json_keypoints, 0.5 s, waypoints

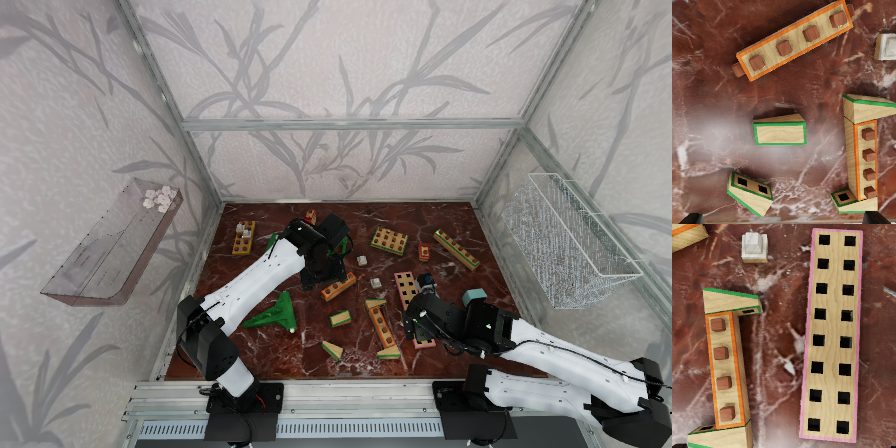R 157 -162 180, 53 11 -84, 18 -98 -1, 89. L 247 81 204, 13 -16 -98, 17 -97 19, 70. Camera -116 56 886, 64 0 -77, -1 -100 -1
{"right": {"points": [93.8, -175.0, 281.3, 147.2, -108.4, 180.9, 166.8, -215.7, 179.4]}, "left": {"points": [231.3, 101.0, 321.1, 255.1, 37.8, 212.2, 239.9, 124.6, 195.5]}}

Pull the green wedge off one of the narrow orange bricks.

{"right": {"points": [26.0, -115.2, 173.1, 74.2, -38.7, 77.5, 107.5, -141.3, 73.2]}, "left": {"points": [239.9, -41.6, 213.6, 235.6, -84.9, 95.5, 209.9, -13.4, 94.6]}}
